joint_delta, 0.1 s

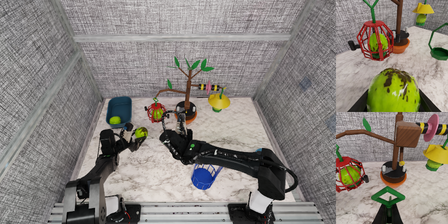R joints 62 101 77 -17 64 34, 334 7 237, 95 -12 -29, -11 -99 6, 8. L joints 8 73 25 24 50 17, 334 220 163, 69 -67 -26, -69 -72 2, 62. Camera -123 70 887, 64 0 -77, 0 -100 -1

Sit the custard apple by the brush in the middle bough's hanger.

R492504505543517496492 L501493508505506500493
